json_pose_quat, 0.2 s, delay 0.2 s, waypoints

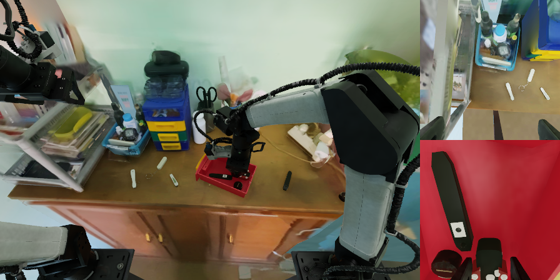R 281 -85 28, 0 1 -100, 96 -28 0, 38. L 273 354 320, 47 0 -88, -1 -100 0, 94. Camera -79 -4 555, 69 2 -72, 1 -100 -1
{"right": {"position": [0.281, -0.085, 0.028], "rotation": [0.001, -0.799, -0.601, -0.003], "gripper": 0.038}, "left": {"position": [0.273, 0.354, 0.320], "rotation": [0.002, 0.970, -0.003, 0.244], "gripper": 0.094}}

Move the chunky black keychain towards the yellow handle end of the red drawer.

{"right": {"position": [0.280, -0.085, 0.017], "rotation": [0.003, -0.800, -0.600, 0.003]}}
